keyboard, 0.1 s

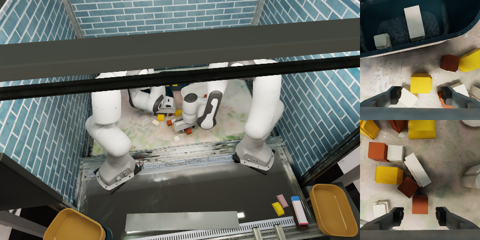R 54 1140 771, -1 100 0, 92 1 40, 52. L -127 1135 878, 0 100 1, 100 0 -4, 65. Camera 1191, 0 81 59, 100 0 0

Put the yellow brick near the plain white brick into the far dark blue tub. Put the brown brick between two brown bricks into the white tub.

L> x1
